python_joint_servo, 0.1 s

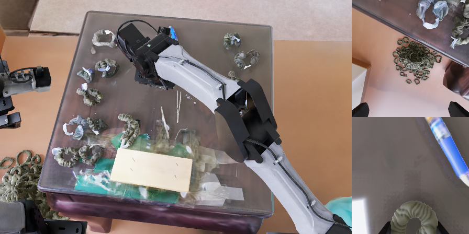R joints 47 153 139 -59 22 51, 438 64 14, 44 -6 -90, -14 -99 0, 44. L joints 14 80 71 -72 2 81, 253 372 158, 13 0 -99, -91 -39 -12, 92. Camera -88 -7 843, 44 3 -90, 5 -100 0
right.servo_j([0.812, 2.673, 2.428, -1.031, 0.383, 0.890])
right.gripper.move(0.044)
left.servo_j([0.244, 1.402, 1.236, -1.265, 0.038, 1.415])
left.gripper.move(0.092)

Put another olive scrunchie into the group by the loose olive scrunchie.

right.servo_j([0.809, 2.674, 2.409, -1.026, 0.373, 0.883])
right.gripper.move(0.035)
